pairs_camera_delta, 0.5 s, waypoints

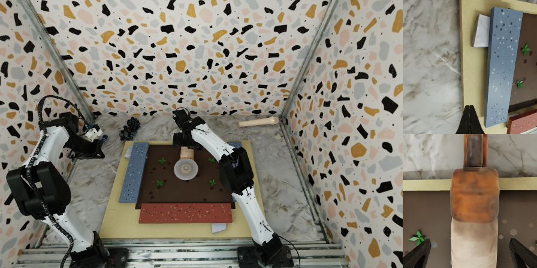R -71 57 995, -15 35 93, 99 10 12, 93. L -429 95 878, 29 45 85, 96 -19 -22, 0. Camera 897, 1 -64 -77

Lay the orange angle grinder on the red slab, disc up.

R: position x=+1 y=+22 z=+29 rotation rx=-2.0 ry=+1.5 rz=-0.6 grip=+1 | L: position x=-27 y=+3 z=-5 rotation rx=+0.0 ry=-3.4 rz=+1.4 grip=+1
